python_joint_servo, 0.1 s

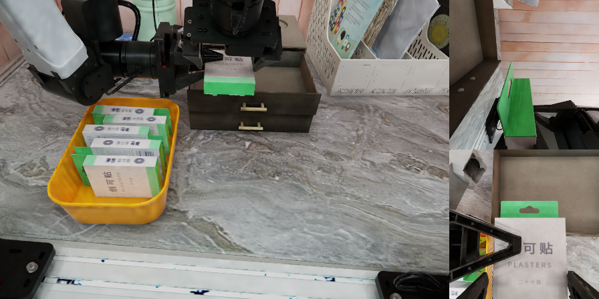R joints 58 100 89 -59 21 50, 258 1 175, 45 8 -89, 10 -99 -4, 76. L joints -22 108 34 74 64 -91, 291 21 154, 6 -100 -1, 2 -1 100, 17. Camera -163 -16 397, 73 3 -69, 7 -100 3
right.servo_j([1.019, 1.750, 1.545, -1.035, 0.373, 0.873])
right.gripper.move(0.076)
left.servo_j([-0.388, 1.893, 0.601, 1.284, 1.121, -1.580])
left.gripper.move(0.017)

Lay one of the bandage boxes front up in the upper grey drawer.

right.servo_j([1.010, 1.780, 1.548, -1.036, 0.355, 0.869])
right.gripper.move(0.070)
left.servo_j([-0.388, 1.891, 0.602, 1.283, 1.123, -1.579])
left.gripper.move(0.014)
